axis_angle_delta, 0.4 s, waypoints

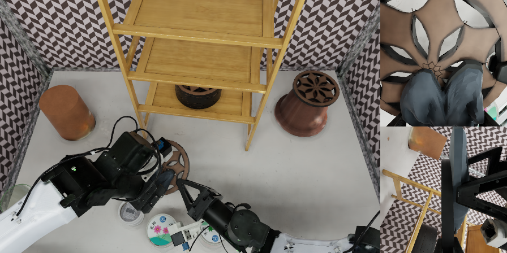R 220 18 192, 68 73 -2, -29 30 91, 9. L 219 96 189, 29 -30 -91, -68 -74 3, 73. Camera 2 -8 830, 51 1 -86, 1 -100 -1

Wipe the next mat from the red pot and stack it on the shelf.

right position: -0.5 0.3 0.8; rotation: 0.78 -0.55 0.29 1.8; gripper: 0.0
left position: 4.2 -3.7 1.7; rotation: 0.55 0.77 -0.33 1.2; gripper: 3.2
